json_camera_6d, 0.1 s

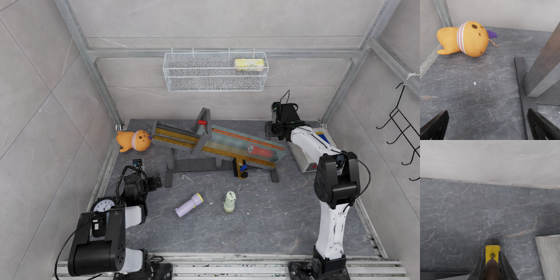R 288 -55 1012, -4 -8 100, 100 -6 3, 17. L -275 143 921, -11 -41 91, 99 -12 7, 94. Camera 896, 0 -63 -77
{"right": {"position": [0.288, -0.055, 1.012], "rotation": [-0.054, -0.995, -0.079, 0.998, -0.057, 0.033], "gripper": 0.017}, "left": {"position": [-0.275, 0.143, 0.921], "rotation": [-0.079, -0.905, -0.417, 0.990, -0.119, 0.070], "gripper": 0.094}}

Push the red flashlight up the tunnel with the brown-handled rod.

{"right": {"position": [0.288, -0.055, 1.009], "rotation": [-0.053, -0.996, -0.076, 0.997, -0.056, 0.044], "gripper": 0.000}, "left": {"position": [-0.273, 0.142, 0.919], "rotation": [-0.068, -0.906, -0.419, 0.992, -0.106, 0.070], "gripper": 0.090}}
